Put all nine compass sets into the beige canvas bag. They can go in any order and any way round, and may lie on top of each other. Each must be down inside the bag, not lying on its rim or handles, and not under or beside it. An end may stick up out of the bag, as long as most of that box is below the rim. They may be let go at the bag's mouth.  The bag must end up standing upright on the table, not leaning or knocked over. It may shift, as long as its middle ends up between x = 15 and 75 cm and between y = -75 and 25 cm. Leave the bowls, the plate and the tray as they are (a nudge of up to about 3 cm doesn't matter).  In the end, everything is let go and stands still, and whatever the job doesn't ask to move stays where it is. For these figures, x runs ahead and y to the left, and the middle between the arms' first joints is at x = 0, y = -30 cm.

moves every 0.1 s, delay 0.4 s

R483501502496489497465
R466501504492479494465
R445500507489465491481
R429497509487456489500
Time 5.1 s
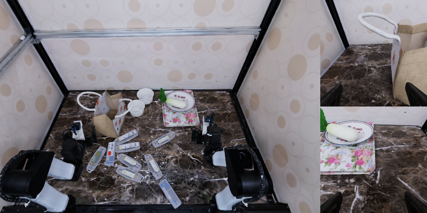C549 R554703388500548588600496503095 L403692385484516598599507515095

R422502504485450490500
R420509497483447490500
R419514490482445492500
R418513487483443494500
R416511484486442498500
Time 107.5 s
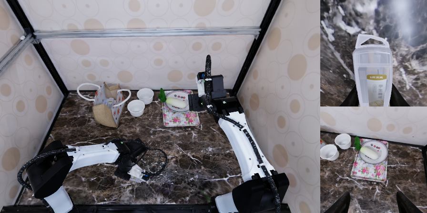C549 R539645389488566574598497518071 L459720334500600502462502407042

L471440560511460493490
L468445562511458493490
L468447565512457492490
L468448567514458490490
L468452569514458489490
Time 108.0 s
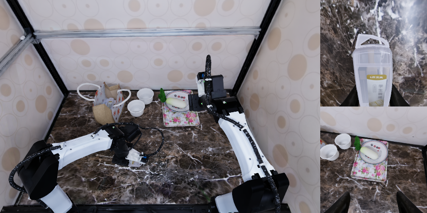C549 R539645389488566574598497518071 L456701350506599510489511401042

L468456570514460488490
L469457572515461488490
L469457574517462486490
L470455576518462485490
L470457581520463483490
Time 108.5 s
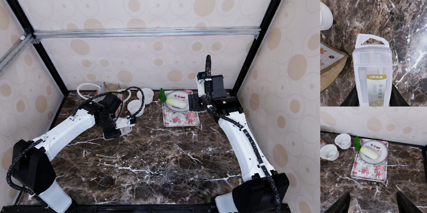C549 R539645389488566574598497518071 L444683376508595530541524412042

L471458585521464482490
L473463585522466480490
L475466585523467479490
L479472579522470478490
L482476575522472477490
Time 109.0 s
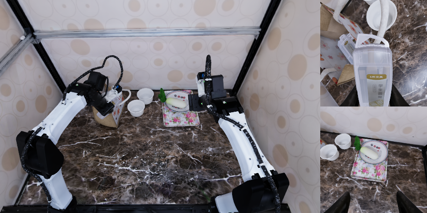C549 R539645389488566574598497518071 L433670404506587549579525444042

L485484563520476478490
L487490554519479479490
L491501531516486484490
L494512513514491489490
L496518499511494493490
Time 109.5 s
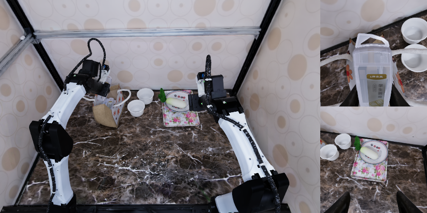C549 R539645389488566574598497518071 L425669431504576565597513479042

L496501497514496495490
L497476505519497495490
L497464509521497496490
L497467510517497497490
L497469512514497497490
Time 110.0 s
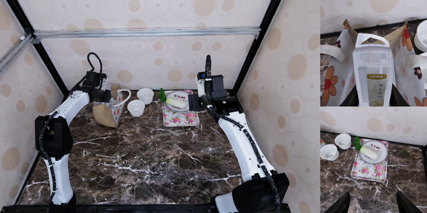C549 R539645389488566574598497518071 L423691431504579562599503490042

L497470511512497498490
L496470510511498498490
L496471509510498498490
L496471509510498498490
L496472508509498498490
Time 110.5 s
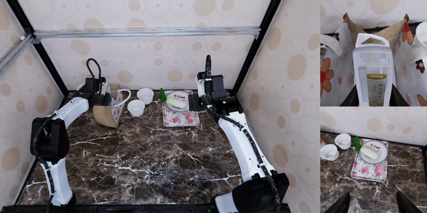C549 R539645389488566574598497518071 L423689431505572569600502491042

L497477506508498499490
L498486504505498499490
L499496502
L499504500
L499506499
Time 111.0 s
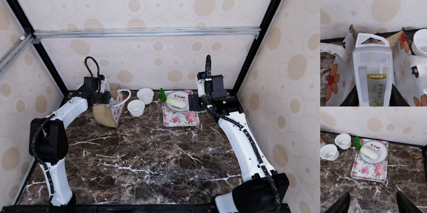C549 R539645389488566574598497518071 L423683433506567574600501492042

L500506499
L500506499
L500506499
L500506499
L500506499
L500506499
L500506499
L500505499498500501519
L500505499498500501519
L499483492499500501517
L499462485
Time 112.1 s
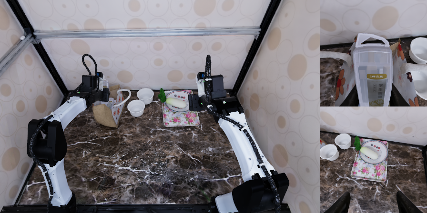C549 R539645389488566574598497518071 L423680434506564576600500493042

L498439475
L498414470
L498415471505501500500
L499432474503501500500
L499466481
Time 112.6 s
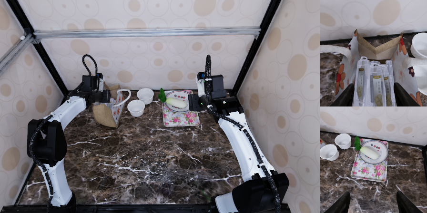C549 R539645389488566574598497518071 L422679430505569572600500493060

L500491487497501500500
L501499491497501500500
L501495494
L502494495
L502493496
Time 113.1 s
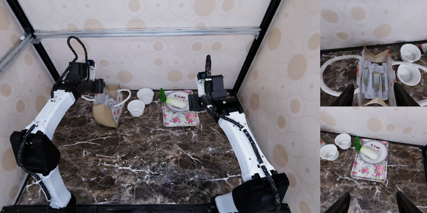C549 R539645389488566574598497518071 L421656424505565576600500493060

L502492497
L502492498
L501491498
L500492499
L500494500
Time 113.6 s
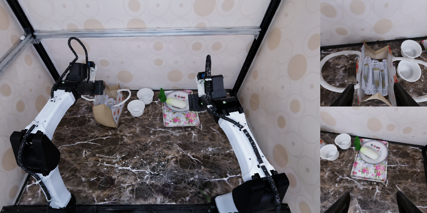C549 R539645389488566574598497518071 L421657423505567574600500493060

L501497501
hold
hold
hold
hold
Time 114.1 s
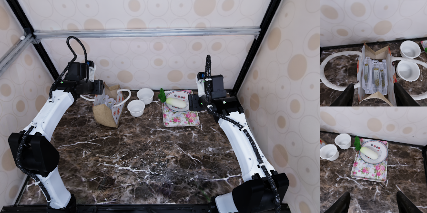C549 R539645389488566574598497518071 L421655422505566575600500493060

hold
L500502501
L500502500
L500502500
L500502500
L500502500
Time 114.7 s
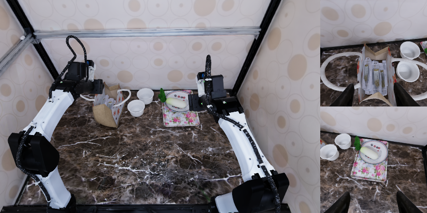C549 R539645389488566574598497518071 L421654422505565576600500493060

L500502500
L501502500
L501502500
L500502500
L500502500
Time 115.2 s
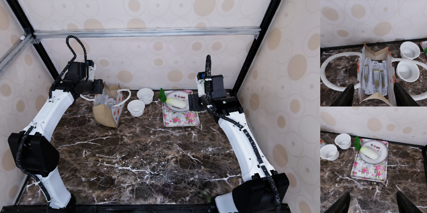C549 R539645389488566574598497518071 L421654422505565576600500493060

L500502500
L501502500
L500502500
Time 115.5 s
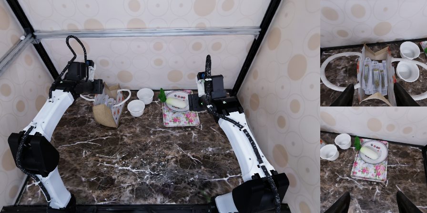C549 R539645389488566574598497518071 L421654422505565576600500493060

done
